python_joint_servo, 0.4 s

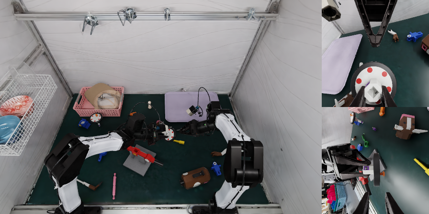R joints 3 98 73 -57 -55 -13, 331 -174 174, 10 83 -55, 29 -56 -78, 26. L joints -38 108 64 17 33 38, 333 -89 148, 22 -89 -40, -95 -11 -30, 22. Camera -125 -61 900, 65 -1 -76, -1 -100 0
right.servo_j([0.045, 1.712, 1.275, -0.989, -0.957, -0.225])
right.gripper.move(0.026)
left.servo_j([-0.667, 1.884, 1.118, 0.293, 0.570, 0.663])
left.gripper.move(0.022)

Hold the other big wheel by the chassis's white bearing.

right.servo_j([0.045, 1.713, 1.264, -1.000, -0.957, -0.227])
right.gripper.move(0.025)
left.servo_j([-0.667, 1.889, 1.119, 0.287, 0.565, 0.663])
left.gripper.move(0.000)
